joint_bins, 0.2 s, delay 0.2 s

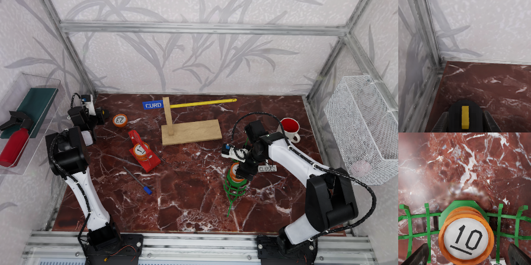R joints 21 91 61 -49 -14 -51, 278 -157 91, 10 30 -95, 95 -30 1, 86. L joints 23 130 75 35 17 6, 571 494 81, 94 7 -33, 8 -100 0, 35. Camera -146 6 945, 57 0 -82, 2 -100 1

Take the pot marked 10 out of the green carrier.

129 129 126 132 128 129 229 128 128 128 128 128 128 97
